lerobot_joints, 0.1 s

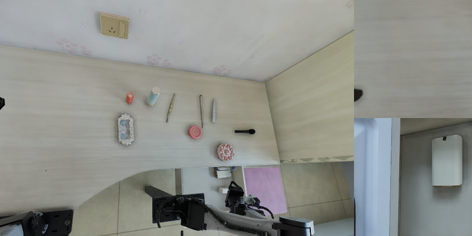R joints -101 129 35 28 -37 4, 39 -554 -112, 53 -43 -73, -82 -2 -58, 47. L joints 12 77 98 -84 7 12, 279 269 309, 47 -2 -88, -4 -100 1, 93. Camera 146 8 705, 27 -32 -91, -4 -95 32
{"right_j1.pos": -100.9, "right_j2.pos": 129.0, "right_j3.pos": 34.5, "right_j4.pos": 27.9, "right_j5.pos": -37.1, "right_j6.pos": 3.8, "right_grip.pos": 51, "left_j1.pos": 12.1, "left_j2.pos": 77.4, "left_j3.pos": 98.5, "left_j4.pos": -83.6, "left_j5.pos": 6.8, "left_j6.pos": 12.2, "left_grip.pos": 100}

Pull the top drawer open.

{"right_j1.pos": -102.5, "right_j2.pos": 123.5, "right_j3.pos": 38.8, "right_j4.pos": -1.3, "right_j5.pos": -51.9, "right_j6.pos": -3.8, "right_grip.pos": 51, "left_j1.pos": 12.1, "left_j2.pos": 77.4, "left_j3.pos": 98.5, "left_j4.pos": -83.6, "left_j5.pos": 6.8, "left_j6.pos": 12.2, "left_grip.pos": 100}
